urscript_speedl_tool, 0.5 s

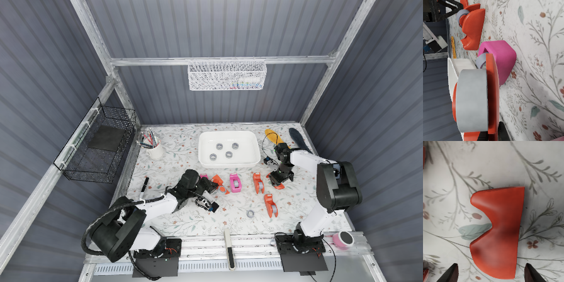R 339 854 415, 1 100 -3, 86 0 51, 59. L 8 794 364, 75 53 39, -45 85 -27, 9. Camera 886, -1 77 63, 100 1 0

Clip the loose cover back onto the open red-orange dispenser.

speedl(in_tool([-0.001, -0.001, 0.021, 0.01, 0.00, -0.01]), a=5) # right
rq_move(95) # right
speedl(in_tool([0.000, 0.000, 0.000, 0.00, 0.00, 0.00]), a=5) # left
rq_move(255) # left
